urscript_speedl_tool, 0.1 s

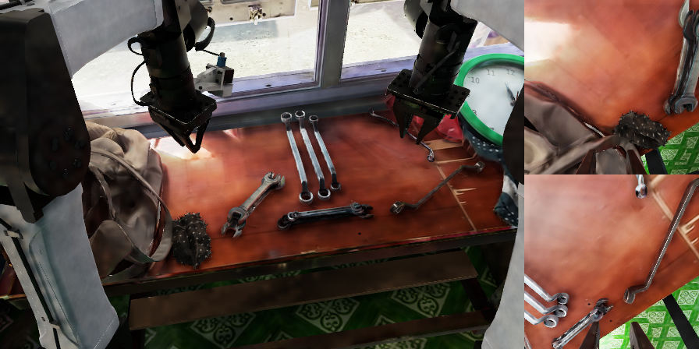R 226 423 447, -1 100 0, 80 1 -60, 24. L -142 421 443, -1 100 0, 80 0 -61, 25. Camera 553, -4 75 66, 100 5 0

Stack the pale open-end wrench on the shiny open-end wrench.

halt
